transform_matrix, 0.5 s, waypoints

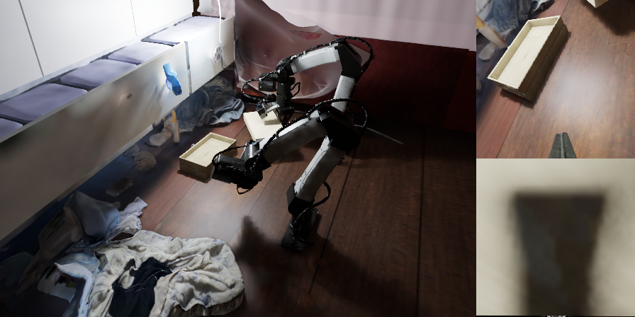R 219 -226 101, -4 -2 -100, 58 -81 -1, 19. L 246 197 122, 49 -72 -48, -86 -32 -40, 0. Camera -162 1102 851, 34 -76 -56, -91 -40 0
right matrix: 0.814 0.580 -0.041 0.219 0.579 -0.815 -0.021 -0.226 -0.045 -0.007 -0.999 0.101; gripper: 0.019
left matrix: -0.139 -0.860 0.492 0.246 -0.613 -0.316 -0.724 0.197 0.778 -0.402 -0.483 0.122; gripper: 0.000

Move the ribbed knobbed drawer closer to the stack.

right matrix: 1.000 0.001 0.023 0.160 0.000 -1.000 0.031 -0.070 0.023 -0.031 -0.999 0.100; gripper: 0.000
left matrix: -0.138 -0.860 0.491 0.246 -0.613 -0.316 -0.724 0.197 0.778 -0.401 -0.483 0.122
